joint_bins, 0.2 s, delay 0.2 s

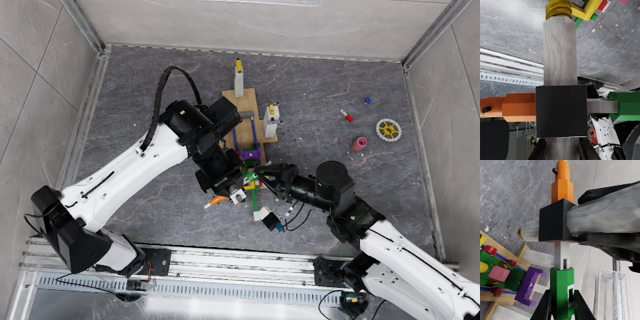R joints 40 62 29 12 -25 -101, 222 -29 192, 37 87 -32, 10 31 95, 22. L joints -41 96 90 -82 36 -74, 171 30 207, -37 -46 -81, 59 -79 18, 26. Camera 23 20 829, 34 1 -94, 6 -100 1

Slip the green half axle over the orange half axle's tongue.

138 130 125 135 137 133 22 128 128 128 128 128 128 32
